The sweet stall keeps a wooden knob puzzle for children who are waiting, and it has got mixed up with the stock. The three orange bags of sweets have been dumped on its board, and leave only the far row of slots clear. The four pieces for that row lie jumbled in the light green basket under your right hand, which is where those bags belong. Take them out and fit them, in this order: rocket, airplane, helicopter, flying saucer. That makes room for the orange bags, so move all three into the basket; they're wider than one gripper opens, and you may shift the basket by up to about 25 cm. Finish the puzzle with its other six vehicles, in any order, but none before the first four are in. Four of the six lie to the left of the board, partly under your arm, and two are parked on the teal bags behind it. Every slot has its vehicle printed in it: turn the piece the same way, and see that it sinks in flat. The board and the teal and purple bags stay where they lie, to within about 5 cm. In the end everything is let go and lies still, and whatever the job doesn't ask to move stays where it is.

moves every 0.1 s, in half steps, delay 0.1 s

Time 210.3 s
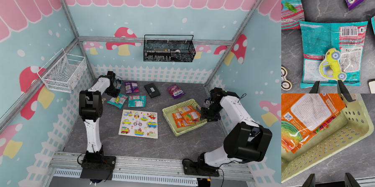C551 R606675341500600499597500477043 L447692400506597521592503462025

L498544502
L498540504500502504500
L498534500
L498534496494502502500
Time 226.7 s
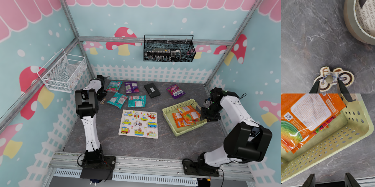C551 R606675341500600499597500477043 L414703400476596512541499591025

L502528504494502496500
L504526502494502496500
L502526502494502496500
L502526502494502496500
L502526502494502496500
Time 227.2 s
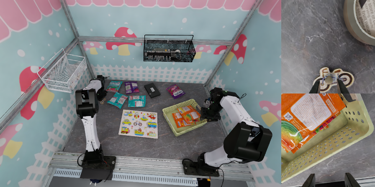C551 R606675341500600499597500477043 L414704401477597511541500591025

L502524500
L504514498
hold
L500496502
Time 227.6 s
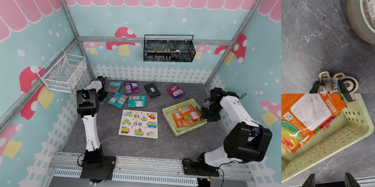C551 R606675341500600499597500477043 L414707400478597509542502591025

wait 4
L500502500
L500506498
L500506498
L500506498
L500506498498500500495
L500506496498500500495
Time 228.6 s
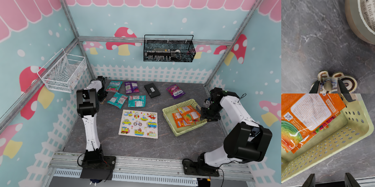C551 R606675341500600499597500477043 L414707401478597509542501591024

L500506496498500500492
L500506498500500500492
L500506498500500500492
L500506498498500500494
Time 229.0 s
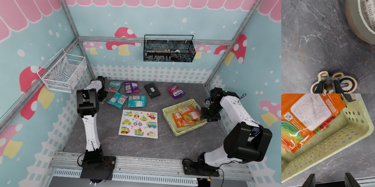C551 R606675341500600499597500477043 L414707401478597509542501591013

L500506496498500500495
L500506496498500500495
L500506496498500500495
L500482496498500500506
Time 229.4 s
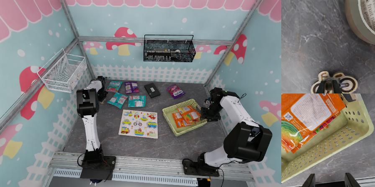C551 R606675341500600499597500477043 L414707401478597509542501591011

L500460496
L502422498
L502386500
L545382477502522498500
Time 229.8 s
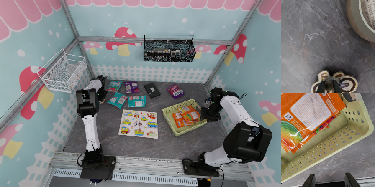C551 R606675341500600499597500477043 L414702401478597507542503591011

L587392445498542496500
L625414415496562494500
L653428415500574492500
L656444419503580490500
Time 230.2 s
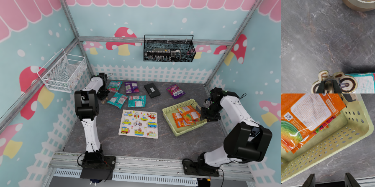C551 R606675341500600499597500477043 L426693391481598507559506581011

L648456428507578490500
L645466434511578489500
L647472434513578489500
L649480434517578489500
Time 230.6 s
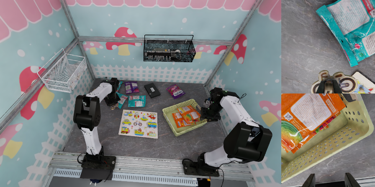C551 R606675341500600499597500477043 L449690376489599509586505551011

L649486436517578489500
L649494436520576491500
L649498440522574491500
L643504442524570491500
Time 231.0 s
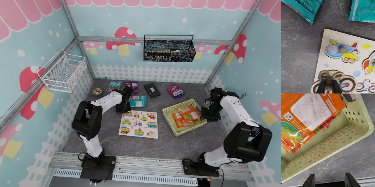C551 R606675341500600499597500477043 L472693361496599513599503511011

L637506446523566489500
L604512468521550489500
L577516488521534489500
L546516505517518489500
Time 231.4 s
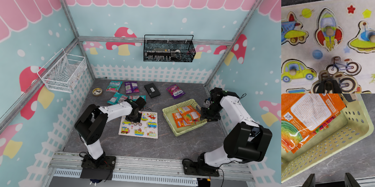C551 R606675341500600499597500477043 L491700349504598518597501475011

L529516514514508491500
L521518517512502493500
L517518515510502493500
L515508513510502493500
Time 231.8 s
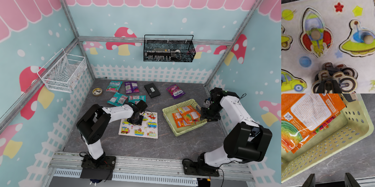C551 R606675341500600499597500477043 L492704350506598520596500473011

L515496513510502493500
L515492513508502496500
L513490509508502496500
L513492509506500496500
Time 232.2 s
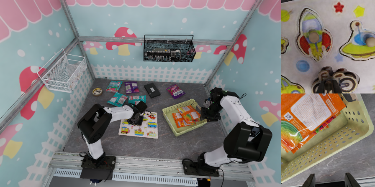C551 R606675341500600499597500477043 L493706350507597522596499473011

L510492507506500498500
L506492504
L504492502
L502494502
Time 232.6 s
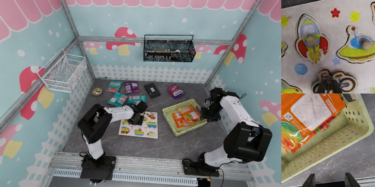C551 R606675341500600499597500477043 L494705351508597523596499472011

L502494502
L502494502
L502494502
L502494502
L502494502
L502494502
L502494502
L502494502
L502494502
L502496502
L500498500
L500502498
L498504498498502500500
L498508496
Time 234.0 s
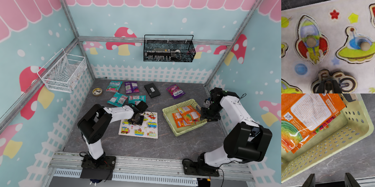C551 R606675341500600499597500477043 L494705351507597524596499472011

L498510496496502502500
L498512496
L498512496
L498512496
L498512496
L498512496
L498512496
L498512496
L498510496
L498508498
L500504498
hold
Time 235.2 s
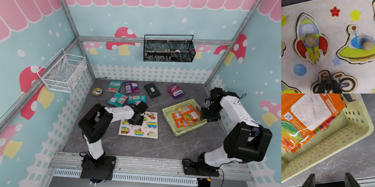C551 R606675341500600499597500477043 L494706351507597523596500472011

hold
hold
L498500500500500500514
L498500500500500500514
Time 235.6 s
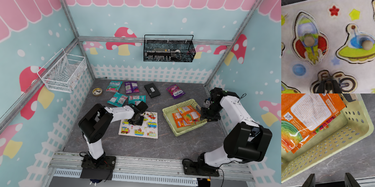C551 R606675341500600499597500477043 L494706351507597522596500471015

L500500500500500500510
hold
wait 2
L498476500
L498450500
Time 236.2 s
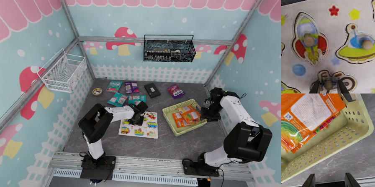C551 R606675341500600499597500477043 L494706350507597522596500471025

L502418498498498500500
L506388498500496498500
L511390481490482501500
L508408461478470505500
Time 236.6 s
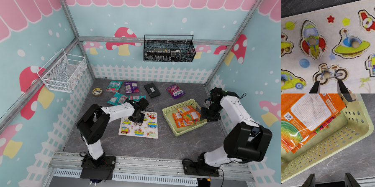C551 R606675341500600499597500477043 L496696352507597522596499472025

L507436448470464508500
L501458440467462512500
L489484451471470514500
L484496463479480511500
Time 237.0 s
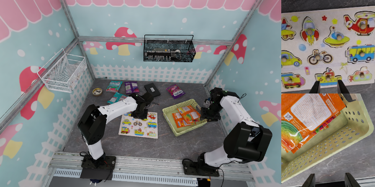C551 R606675341500600499597500477043 L500685348505599514599497485025

L483498475488488507500
L487496483492492504500
L491496490496494502500
L494496492496496502500
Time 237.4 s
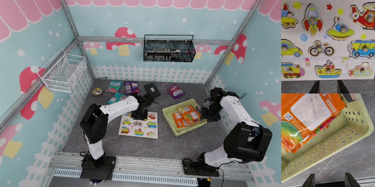C551 R606675341500600499597500477043 L499685346501600509600500491025

L496496494
L498496498
L500496500
L502494502
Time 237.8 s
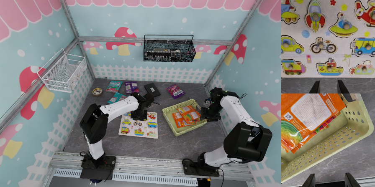C551 R606675341500600499597500477043 L498685344500600507600501492025

L502496502
L502496502
hold
hold
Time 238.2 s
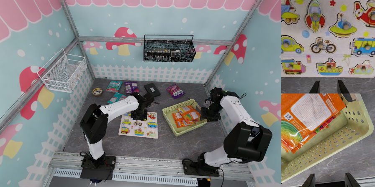C551 R606675341500600499597500477043 L498684345500600507600500493025

hold
hold
hold
hold
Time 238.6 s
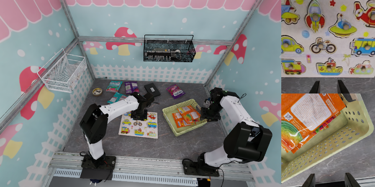C551 R606675341500600499597500477043 L498684345500600507600500493025

hold
hold
hold
hold
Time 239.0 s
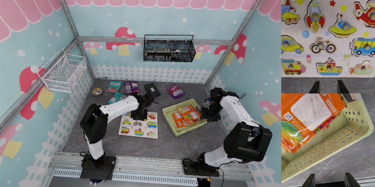C551 R606675341500600499597500477043 L498684345500600507600500492025

hold
hold
hold
hold
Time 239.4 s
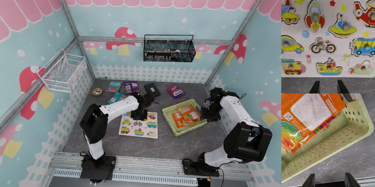C551 R606675341500600499597500477043 L498684345500600507600500492025

done
